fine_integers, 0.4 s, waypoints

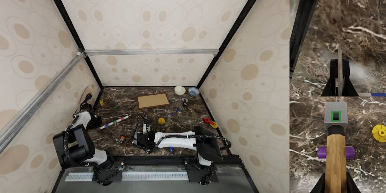R 185 44 77, 61 2 -79, 10 -99 5, 28. L 245 440 65, 10 12 -99, 47 -88 -6, 20. Camera -55 64 799, 63 -1 -77, -1 -100 0
18489,4429,7705,29568,1705,10082,2774,24507,44015,6523,-29565,-7248,-1884,2024

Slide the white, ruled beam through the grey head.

18832,1041,8674,28525,3022,12855,0,22927,41177,7684,-30813,-6168,-29,0
